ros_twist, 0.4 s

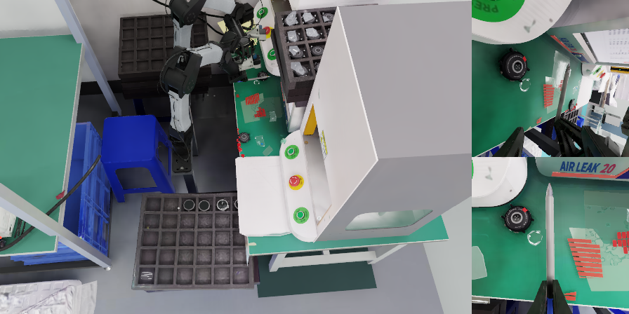R 275 118 75, 53 5 -84, 8 -100 -1, 7. L 301 199 103, 39 -72 -57, 19 -54 82, 58. Camera 152 -873 1353, 4 44 -90, 100 -8 0

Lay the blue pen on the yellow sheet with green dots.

right_twist: {linear: {x: -0.039, y: -0.012, z: 0.017}, angular: {x: 0.02, y: -0.02, z: 0.49}}
right_gripper: {position: 0.000}
left_twist: {linear: {x: 0.011, y: -0.042, z: -0.016}, angular: {x: 0.01, y: -0.01, z: 0.00}}
left_gripper: {position: 0.058}
